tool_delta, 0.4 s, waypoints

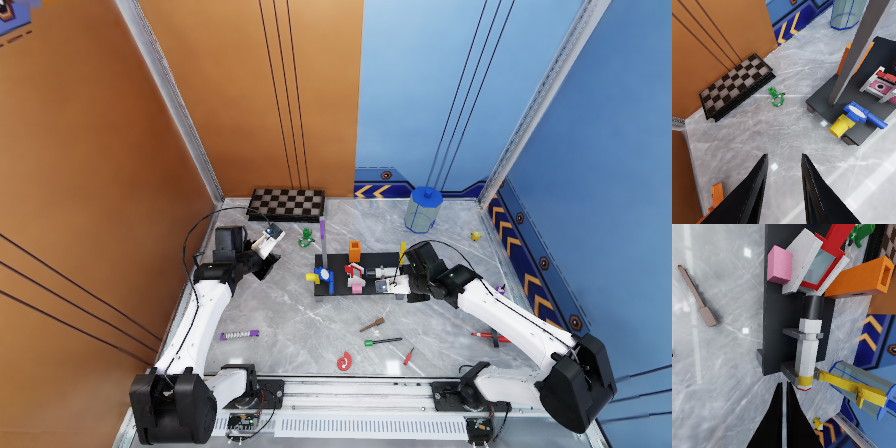R 193 756 402, -23 86 46, -10 -49 86, 4. L -192 691 461, 37 66 65, 75 21 -63, 35. Camera 897, -1 77 64, 100 1 0

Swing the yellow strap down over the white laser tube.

R477577453531481511498 L500500500500500500499
